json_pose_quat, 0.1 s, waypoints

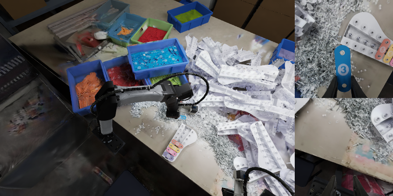R 161 -290 146, 36 16 -92, 40 -91 0, 29. L 317 62 128, 13 -31 -94, -88 -48 4, 23. Camera -8 -3 823, 39 32 -87, 64 -77 0
{"right": {"position": [0.161, -0.290, 0.146], "rotation": [0.044, -0.958, -0.202, -0.197], "gripper": 0.029}, "left": {"position": [0.317, 0.062, 0.128], "rotation": [0.103, 0.849, -0.501, 0.137], "gripper": 0.023}}

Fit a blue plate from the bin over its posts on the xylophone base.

{"right": {"position": [0.162, -0.291, 0.145], "rotation": [0.045, -0.958, -0.205, -0.196], "gripper": 0.028}, "left": {"position": [0.302, 0.031, 0.113], "rotation": [0.116, 0.777, -0.604, 0.134], "gripper": 0.018}}
